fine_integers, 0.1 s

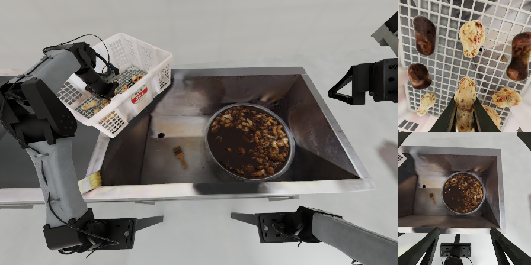R 271 -347 332, 50 -2 -86, 1 -100 3, 90. L 526 386 35, 15 3 -99, -35 -93 -8, 24. Camera 59 -2 564, 47 -3 -88, -3 -100 1
27118,-34706,33156,30077,240,8142,8976,52625,38643,3479,-30243,5615,-2274,2389

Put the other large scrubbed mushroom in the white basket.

27118,-34705,33156,30077,240,8143,8977,52550,39058,1544,-30343,5192,-2119,2234
